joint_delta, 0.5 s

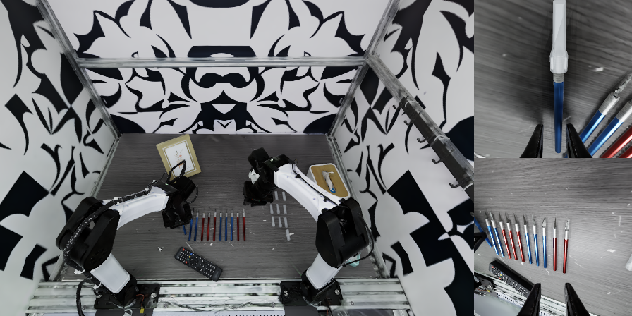R joints 28 96 78 -63 -18 29, 274 -104 129, -1 35 -94, -1 -94 -35, 23. L joints -31 97 56 -47 0 -50, 242 159 19, 2 -1 -100, 33 -94 1, 25. Camera -121 -45 885, 63 -2 -78, -2 -100 1

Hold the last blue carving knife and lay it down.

R500500500501500500502 L500507493513500500497
